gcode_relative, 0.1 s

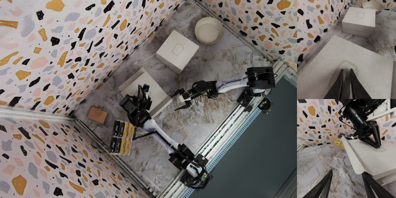R 342 85 135, 41 90 -16, 91 -42 0, 69. L 502 137 147, 26 -72 -64, -94 -33 -1, 16. Camera 367 282 1164, 10 -13 -99, -79 -62 0

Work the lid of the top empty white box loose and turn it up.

T1 G91 G1 X0.0 Y0.0 Z0.0 A0.1 B0.1 C0.1 S70.0
T2 G91 G1 X0.4 Y0.3 Z0.0 A0.1 B-0.1 C0.0 S16.0
